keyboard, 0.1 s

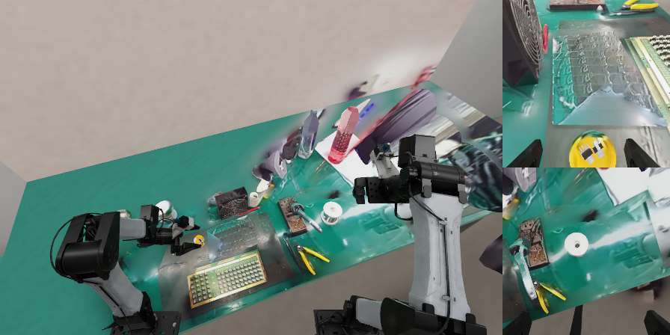R 324 559 376, 0 87 48, 100 0 1, 95. L -222 838 378, 86 47 19, 22 0 -98, 71. Camera 876, -2 76 65, 100 2 0

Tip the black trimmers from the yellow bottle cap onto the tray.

L> d1 f4 s1 l1
